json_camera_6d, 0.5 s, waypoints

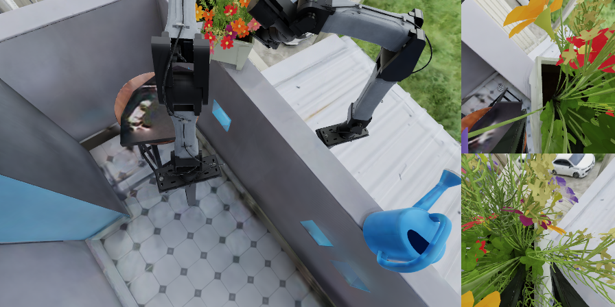R 77 -379 701, -31 -45 84, 82 32 48, 36. L -72 -414 698, 24 -16 96, 97 8 -23, 37. Camera 769, 15 -34 -93
{"right": {"position": [0.077, -0.379, 0.701], "rotation": [0.481, -0.835, -0.267, 0.819, 0.319, 0.477], "gripper": 0.036}, "left": {"position": [-0.072, -0.414, 0.698], "rotation": [0.043, -0.983, -0.176, 0.969, 0.084, -0.232], "gripper": 0.037}}

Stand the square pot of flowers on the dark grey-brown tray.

{"right": {"position": [0.074, -0.376, 0.705], "rotation": [0.476, -0.836, -0.274, 0.824, 0.315, 0.471], "gripper": 0.035}, "left": {"position": [-0.074, -0.415, 0.696], "rotation": [0.031, -0.984, -0.174, 0.974, 0.069, -0.218], "gripper": 0.036}}
